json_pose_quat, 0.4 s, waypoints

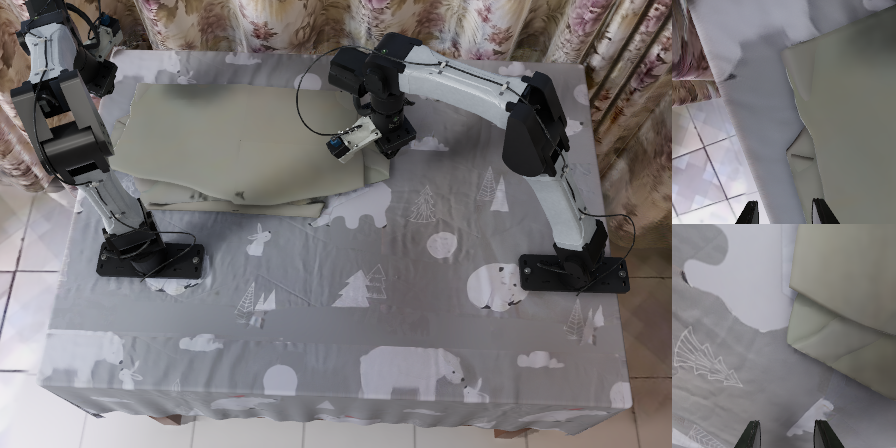R 200 -42 117, -3 -5 -100, 87 49 -5, 29. L 325 520 119, 31 -2 -95, -33 -94 -9, 29. Camera -446 19 1151, 42 2 -91, 4 -100 -1
{"right": {"position": [0.200, -0.042, 0.117], "rotation": [0.002, 0.507, 0.862, -0.030], "gripper": 0.029}, "left": {"position": [0.325, 0.520, 0.119], "rotation": [0.019, -0.972, 0.172, -0.157], "gripper": 0.029}}

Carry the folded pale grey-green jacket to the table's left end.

{"right": {"position": [0.202, -0.039, 0.134], "rotation": [-0.001, 0.513, 0.858, -0.007], "gripper": 0.030}, "left": {"position": [0.329, 0.526, 0.135], "rotation": [0.046, -0.968, 0.176, -0.175], "gripper": 0.030}}
